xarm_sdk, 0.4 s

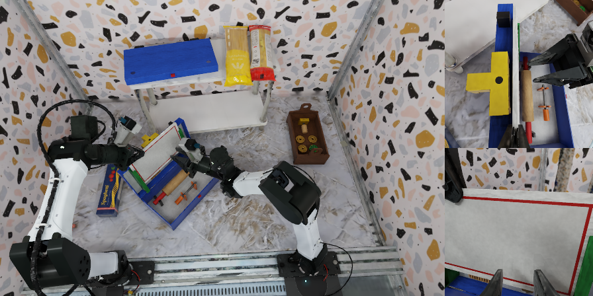R 354 123 166, 47 88 -4, 88 -47 -2, 32. L 320 225 233, 41 -59 -70, -66 -72 21, 5. Camera -121 -12 949, 53 -3 -85, -5 -100 0
right.set_servo_cartesian([353.8, 122.6, 166.0, -150.7, -87.3, 33.0])
right.set_gripper_position(287)
left.set_servo_cartesian([319.9, 224.6, 233.1, 162.8, -43.3, -30.5])
left.set_gripper_position(44)

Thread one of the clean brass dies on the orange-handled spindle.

right.set_servo_cartesian([353.8, 122.6, 166.0, -152.2, -87.2, 34.4])
right.set_gripper_position(294)
left.set_servo_cartesian([317.7, 223.1, 229.1, 163.2, -42.9, -30.7])
left.set_gripper_position(0)
